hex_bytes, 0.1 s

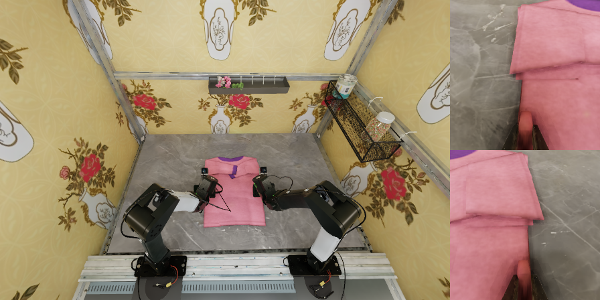R 184 859 485, 0 67 75, 100 -3 2, 12. L -102 859 477, -3 68 74, 100 2 2, 12. Camera 877, 0 77 64, 100 0 0

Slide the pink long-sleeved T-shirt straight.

7F17F47E98107FD8038D87F28077EE7F07FA8048EA
